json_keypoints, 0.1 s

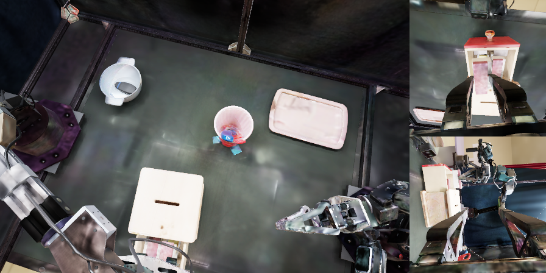R -73 -185 225, -50 87 -1, 0 1 100, 58. L -206 14 150, 1 -12 -99, -13 98 -12, 24. Camera -116 -45 723, 32 9 -94, 27 -96 0
{"right": {"points": [-13.0, -289.0, 226.4, -72.6, -185.3, 186.0, -72.5, -184.3, 264.4]}, "left": {"points": [-207.0, 28.1, 269.0, -208.7, 35.7, 147.3, -202.8, -7.5, 152.4]}}

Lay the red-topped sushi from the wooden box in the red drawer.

{"right": {"points": [-13.0, -289.0, 226.5, -72.7, -185.4, 186.5, -72.5, -184.4, 264.2]}, "left": {"points": [-206.1, 31.3, 250.9, -208.1, 31.1, 129.8, -203.7, -0.8, 134.2]}}
